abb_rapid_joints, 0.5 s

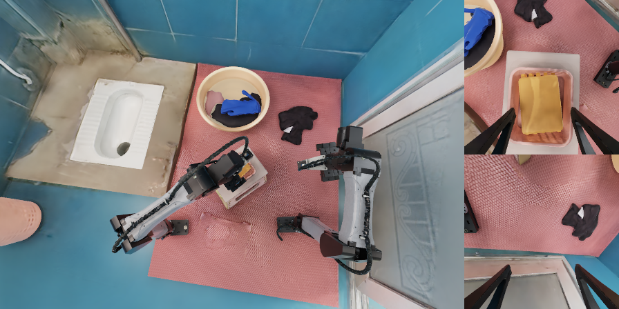R joints -10 79 88 -88 -1 -105, 246 -353 251, 20 -2 -98, 98 9 20, 93. L joints -57 94 98 -64 -1 -3, 222 -21 259, 28 -40 -87, -81 -59 1, 82. Camera 87 -14 975, 27 1 -96, -3 -100 -2
T_ROB_R: MoveAbsJ [-10.1,79.1,88.2,-87.8,-0.5,-105.3], vmax, fine, tool0;
T_ROB_R: g_MoveTo 93.2;
T_ROB_L: MoveAbsJ [-56.8,94.4,97.8,-64.3,-1.1,-2.6], vmax, fine, tool0;
T_ROB_L: g_MoveTo 81.7;

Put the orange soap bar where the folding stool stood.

T_ROB_R: MoveAbsJ [-10.1,79.1,88.2,-87.8,-0.4,-105.3], vmax, fine, tool0;
T_ROB_R: g_MoveTo 92.2;
T_ROB_L: MoveAbsJ [-56.7,95.6,92.9,-58.3,-1.6,-2.6], vmax, fine, tool0;
T_ROB_L: g_MoveTo 68.3;
